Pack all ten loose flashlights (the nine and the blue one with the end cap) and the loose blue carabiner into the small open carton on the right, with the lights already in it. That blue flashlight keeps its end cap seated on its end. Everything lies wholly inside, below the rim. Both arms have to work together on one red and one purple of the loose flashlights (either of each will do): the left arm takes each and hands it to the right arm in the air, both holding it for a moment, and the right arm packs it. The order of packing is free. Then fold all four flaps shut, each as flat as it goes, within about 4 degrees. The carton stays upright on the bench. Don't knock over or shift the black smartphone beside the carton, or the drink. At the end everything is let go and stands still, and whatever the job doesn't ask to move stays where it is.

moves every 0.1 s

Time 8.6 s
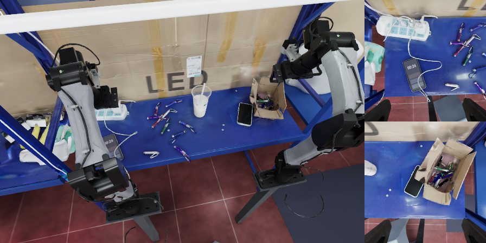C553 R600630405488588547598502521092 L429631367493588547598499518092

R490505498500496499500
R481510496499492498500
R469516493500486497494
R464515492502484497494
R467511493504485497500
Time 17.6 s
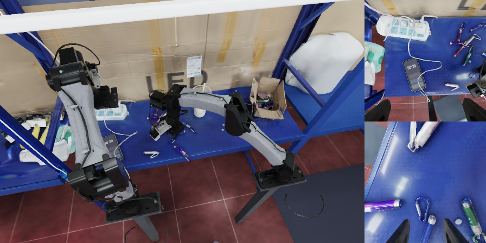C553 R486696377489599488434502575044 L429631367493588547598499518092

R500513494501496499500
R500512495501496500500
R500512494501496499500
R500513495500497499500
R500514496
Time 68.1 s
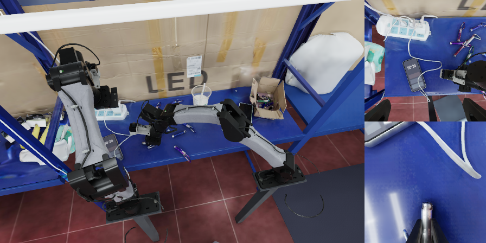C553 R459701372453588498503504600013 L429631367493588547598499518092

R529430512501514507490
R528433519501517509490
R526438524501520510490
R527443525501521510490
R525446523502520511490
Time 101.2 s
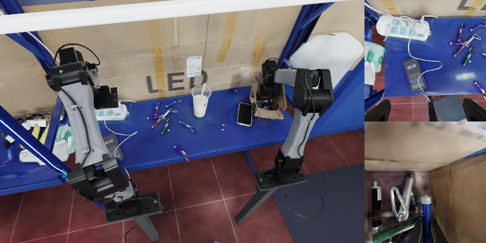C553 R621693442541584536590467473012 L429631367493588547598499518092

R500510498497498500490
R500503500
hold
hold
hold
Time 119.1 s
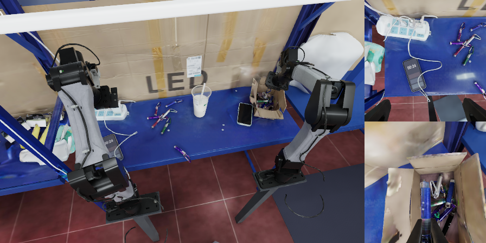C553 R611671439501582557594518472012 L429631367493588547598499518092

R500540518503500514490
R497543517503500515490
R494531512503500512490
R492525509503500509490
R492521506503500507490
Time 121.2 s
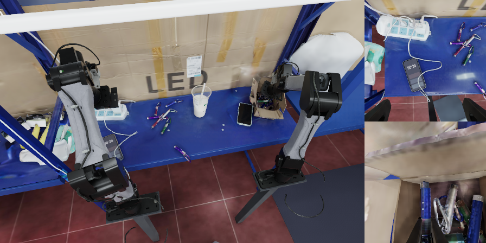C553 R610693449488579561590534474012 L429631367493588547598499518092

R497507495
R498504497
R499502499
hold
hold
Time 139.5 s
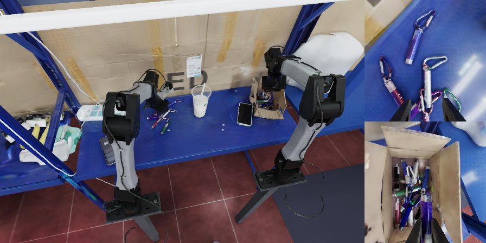C553 R614672432535587536593473474013 L476692418527589536581499441041

R510489511505499498490
R508487511505499498490
R507487511506499498490
R507487510505499498490
R506487510505499499490
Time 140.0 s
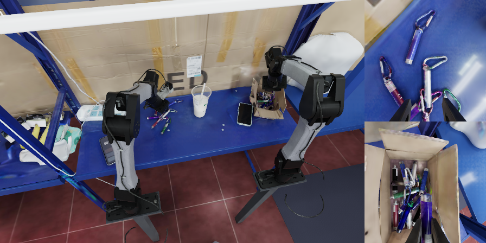C553 R615672433535586537593473474013 L476692418527589536581499441041

R505488508505500499490
R503491506504500499490
R501495503
R501496501
R500497500
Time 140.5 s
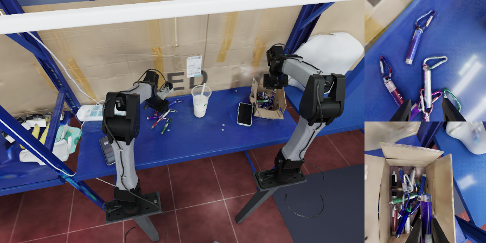C553 R616670435536584539593472474013 L476692418527589536581499441041

R500497499
R500497499
R500497499
R500497499
R500497499
R500497499
R500498499
R500498499
R500498499
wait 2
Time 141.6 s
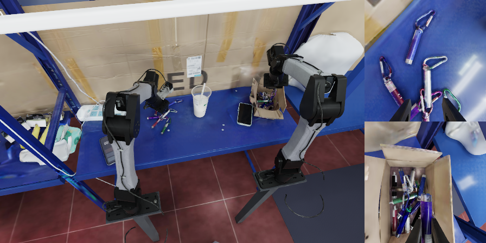C553 R616669435536584540593473474013 L476692418527589536581499441041

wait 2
R502511505
R504520511
R507532517
R508546521
R507557521495499500490
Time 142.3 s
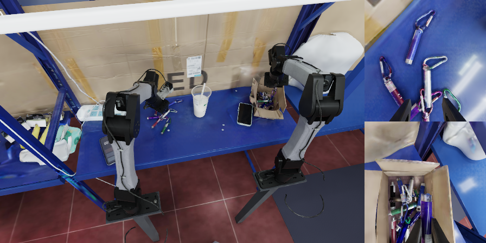C553 R619672441537582543592474470013 L476692418527589536581499441041

R503551514494498501490
R501544510495498501490
R500539507496497501490
R500541505496497501490
R500544502494497502490
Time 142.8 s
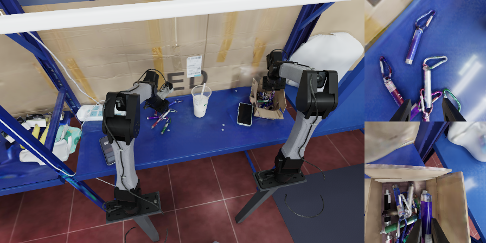C553 R621681445538582543591473470013 L476692418527589536581499441041

R499541501494497502490
R498535501495497502490
R496533500495497502490
R496534499494497502490
R497536498494497502490
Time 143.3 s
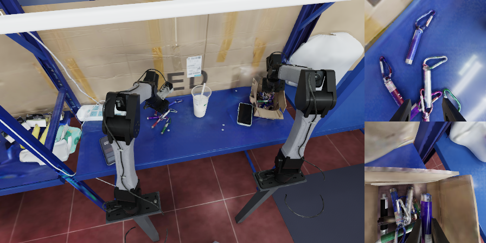C553 R622684446539581544591473470013 L476692418527589536581499441041

R497538497493498503490
R497537496493498503490
R496534496493497503490
R495531496494497503490
R495529495494497503490
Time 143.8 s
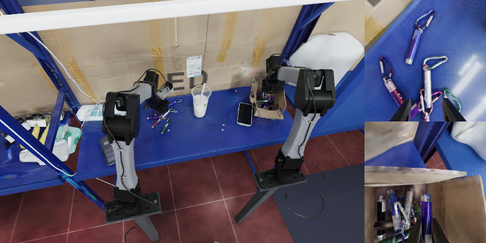C553 R622687447539581544591473470013 L476692418527589536581499441041

R495529495494497503490
R495529494493497502490
R495528494493497502490
R495525494494498502490
R496515496496498502490
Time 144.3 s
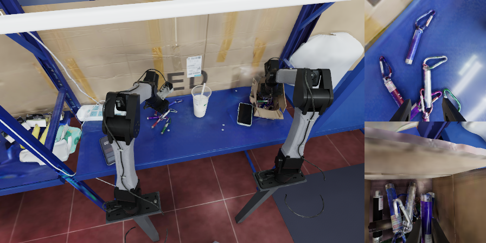C553 R622694445537584540592473473013 L476692418527589536581499441041

R497505499
R499499501
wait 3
L502502501
L503504503
L503504503
L505506505
L506509506
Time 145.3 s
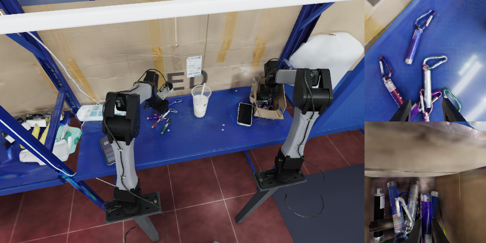C553 R621694445535585540593473474013 L476693418527589536581499441041

L506510507
L507511509
L507511511
L507509512
L507508513
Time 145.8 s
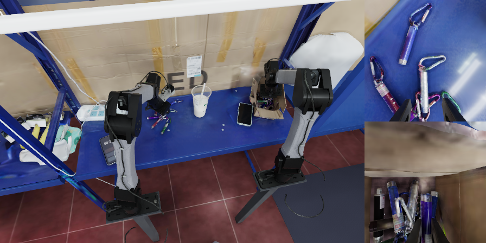C553 R621694445535585540593473474013 L477696418527590533580498440041

L507507515503499499500
L507506515503499499500
L506507514503499499500
L506508513503500500500
L506506513503500500500
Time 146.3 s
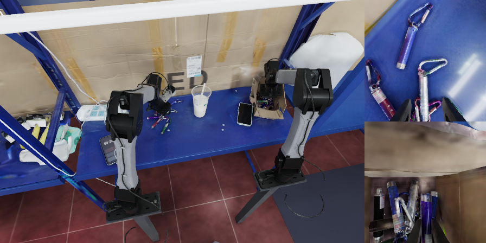C553 R621694445535585540593473474013 L478698419527590534580498440041

L505509512
L505510511
L504509511
L504510510
L504512509
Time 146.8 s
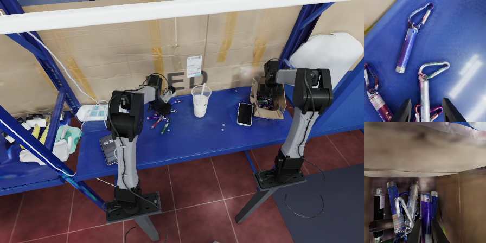C553 R621694445535585540593473474013 L478700420527590535580499440041

L503512507
L503514506
L503516505
L503516505
L503517504
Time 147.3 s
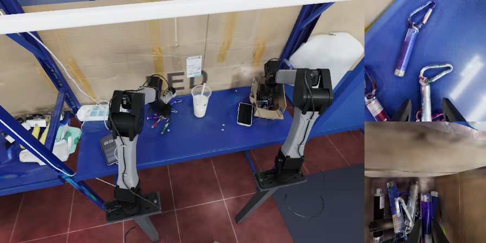C553 R621694445535585540593473474013 L478702421527590535580499440041

L503517504
L503515504
L503515504
L503516504
L503514504
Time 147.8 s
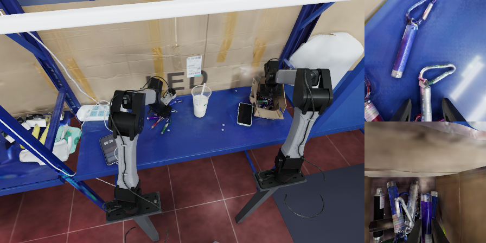C553 R621694445535585540593473474013 L479704421527589536580500440041

L503513504
L500500500
L500500500500500500500
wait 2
L502500502
L504500505
R500499500500501500514 L504500505500500500460
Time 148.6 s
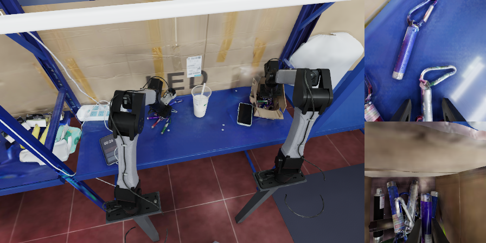C553 R621694445535585540593473474014 L479704421527589536580500440029

R500499500500501500510 L504500505500500500460
R500499500500501500508 L503500505500500500482
L503500505500500500489
L503500505500500500489
L503501504500500500488
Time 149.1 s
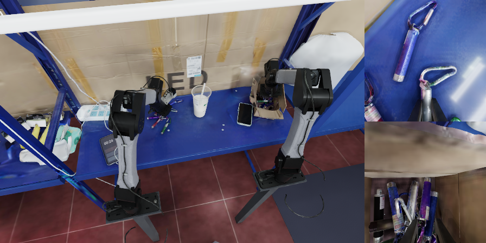C553 R621694445536585540593473474023 L479704422527589537580501440012

R497488497 L502490502
R494477494 L501479500
R489457486 L503459497498499496490
R486439479 L506444494497498492490
R480439474501500501500 L509449489496497488490
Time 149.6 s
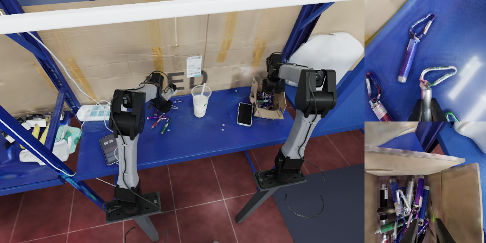C553 R620682443536584540592473473023 L480698423528590534580497441012

R475449471500499503500 L512455485496497484490
R474466466497499504500 L513465482495497481490
R481485472495499503500 L511474486497498485490
R474493476496499506500 L510476487497498484490
R465495478497498509500 L509476486497497484490
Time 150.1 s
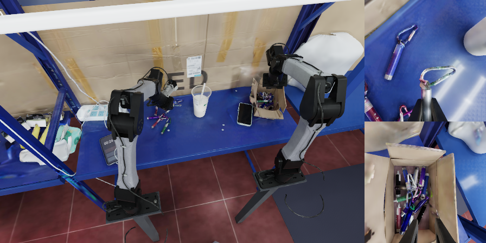C553 R613669434534585540593475474023 L485692419541587529580482443012

R455494477498498512500 L510475484496497482490
R461495481499498512500 L508478485497498484490
R460496480498498513500 L508478485497498484490
R458497480498498514500 L509478484497497483490
R451497477498497516500 L510476484497497481490
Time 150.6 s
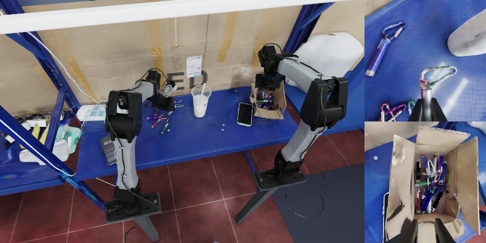C553 R599667429523589540596485476023 L488690415552582524579465449012

R459497481499497514500 L509476489499498484490
R460497479499498515500 L509474492501498483490
R458500477498498516500 L510474493501497482490
R451502473498497518500 L511473490500497480490
R461505476497497515500 L509473494502498483490
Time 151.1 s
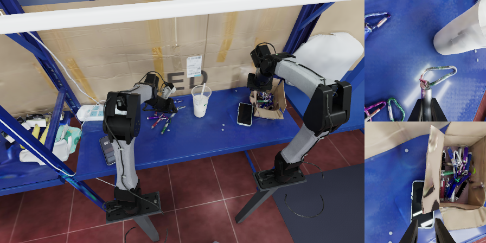C553 R585663423508590543598501479023 L492689410563575520574450456012

R462509474498498518507 L511471494502497481490
R460510473499498520507 L512470492501497478490
R461509475500497520505 L511471492501497480490
R455504480504497524506 L513469491501497477490
R452503483507497527506 L515467490500496475490
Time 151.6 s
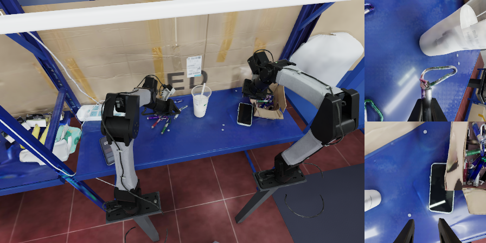C553 R575666413491590543596519480034 L496687406575564519566434464012

R447505480507497530509 L516466487499496471490
R444502481508496532506 L517463487499496470490
R443499483509496533508 L518461488500496469490
R443497484510496534506 L518459488500496469490
R443495484510496534508 L519457488501496469490
